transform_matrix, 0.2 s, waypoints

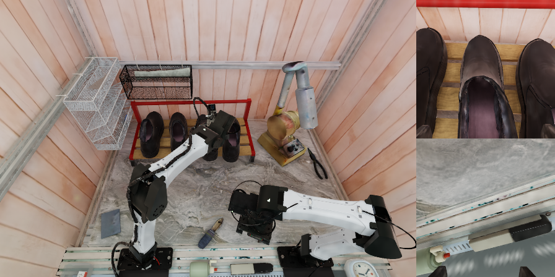R 47 -79 131, -16 7 -98, -37 -93 0, 60. L 453 52 241, 81 8 -59, 9 -100 0, 91. Camera -120 78 871, 64 -2 -77, -1 -100 1
right matrix: 0.913 -0.374 -0.164 0.047 -0.368 -0.928 0.068 -0.079 -0.177 -0.001 -0.984 0.131; gripper: 0.060
left matrix: 0.586 0.090 0.805 0.453 0.049 -0.996 0.075 0.052 0.809 -0.005 -0.588 0.241; gripper: 0.091

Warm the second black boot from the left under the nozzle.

right matrix: 0.913 -0.374 -0.164 0.047 -0.368 -0.927 0.067 -0.080 -0.177 -0.001 -0.984 0.131
left matrix: 0.585 0.088 0.806 0.455 0.050 -0.996 0.072 0.051 0.809 -0.002 -0.587 0.240; gripper: 0.092
